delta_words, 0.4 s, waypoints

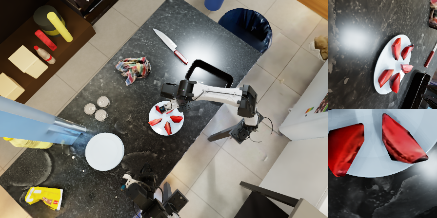R 88 1023 259, 1 100 0, -40 0 92, 37. L -77 980 -47, -6 65 76, -7 -76 64, 19. Camera 1143, 0 97 23, 100 0 0

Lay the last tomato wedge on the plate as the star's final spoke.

R right 52 up 22 away 27 ccw 2 tipleft 2 open 1 L right 0 tipaway 0 open 1
